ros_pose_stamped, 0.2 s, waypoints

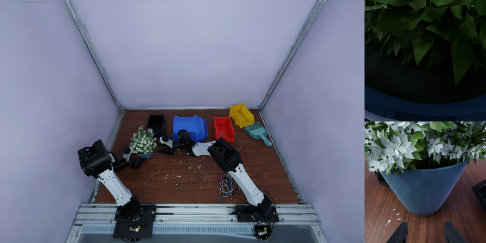R 344 216 55, -5 97 -22, 100 5 -2, 45. L 314 333 38, 60 -79 -14, -79 -61 3, 89. Camera -124 56 881, 64 2 -77, 1 -100 -1
right_pose: {position: {x: 0.3438, y: 0.2165, z: 0.0554}, orientation: {x: -0.543, y: -0.562, z: -0.427, w: 0.456}}
right_gripper: {position: 0.0449}
left_pose: {position: {x: 0.3136, y: 0.3332, z: 0.0379}, orientation: {x: 0.680, y: -0.324, z: 0.585, w: 0.299}}
left_gripper: {position: 0.0892}

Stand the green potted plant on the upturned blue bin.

right_pose: {position: {x: 0.3448, y: 0.2164, z: 0.0557}, orientation: {x: -0.543, y: -0.563, z: -0.425, w: 0.456}}
right_gripper: {position: 0.0454}
left_pose: {position: {x: 0.3156, y: 0.3335, z: 0.0375}, orientation: {x: 0.677, y: -0.330, z: 0.591, w: 0.291}}
left_gripper: {position: 0.0886}
